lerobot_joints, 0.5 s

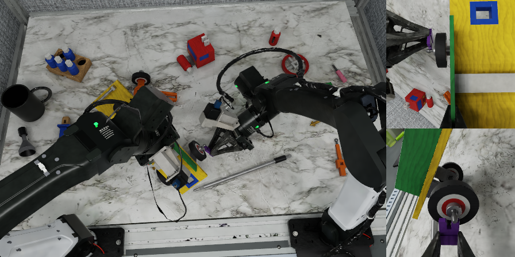R joints 28 108 62 -44 -60 -60, 208 -29 77, -41 76 -51, 88 18 -44, 20. L joints -46 74 58 -47 2 104, 210 77 153, 29 -36 -89, -42 79 -45, 4. Camera -24 27 790, 38 -1 -93, -5 -100 -1
{"right_j1.pos": 27.9, "right_j2.pos": 107.7, "right_j3.pos": 61.5, "right_j4.pos": -43.7, "right_j5.pos": -59.6, "right_j6.pos": -59.9, "right_grip.pos": 22, "left_j1.pos": -46.2, "left_j2.pos": 73.7, "left_j3.pos": 57.9, "left_j4.pos": -46.7, "left_j5.pos": 1.5, "left_j6.pos": 103.8, "left_grip.pos": 4}

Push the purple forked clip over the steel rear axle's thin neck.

{"right_j1.pos": 29.7, "right_j2.pos": 106.6, "right_j3.pos": 65.0, "right_j4.pos": -42.8, "right_j5.pos": -61.7, "right_j6.pos": -57.8, "right_grip.pos": 0, "left_j1.pos": -46.3, "left_j2.pos": 73.9, "left_j3.pos": 57.8, "left_j4.pos": -46.3, "left_j5.pos": 2.6, "left_j6.pos": 104.6, "left_grip.pos": 0}
